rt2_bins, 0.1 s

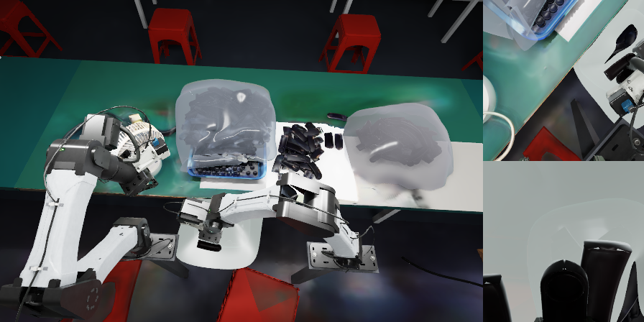R 69 109 -27, 6 18 -98, 98 -17 3, 25. L 137 260 212, 26 -31 -91, -75 -66 0, 41. Camera -154 9 842, 50 1 -87, 5 -100 2

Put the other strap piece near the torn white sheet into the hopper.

0 128 128 127 128 128 128 202 128 128 128 128 128 128 141
